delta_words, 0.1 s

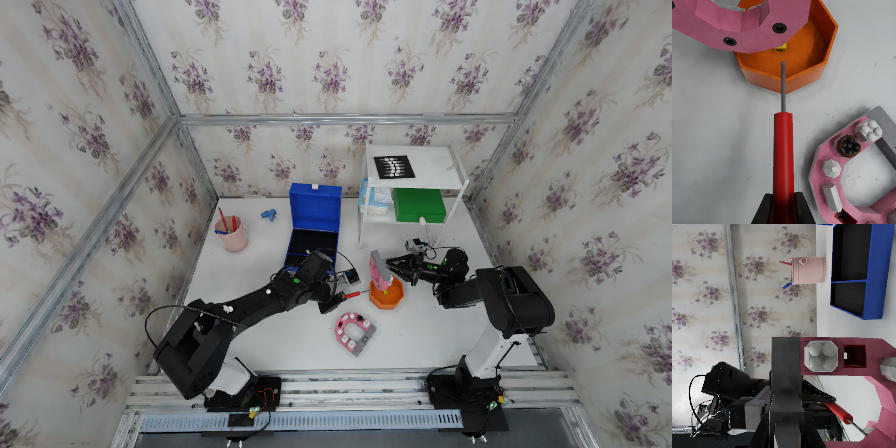R 180 731 441, -97 2 24, 1 100 -5, 16. L 30 791 357, 61 76 20, 31 -1 -95, 12. Camera 882, 1 77 63, 100 -1 0

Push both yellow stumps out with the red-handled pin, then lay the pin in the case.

R right 1 up 1 away 1 tipaway 2 close 16 L right 3 up 3 away 6 ccw 1 close 12
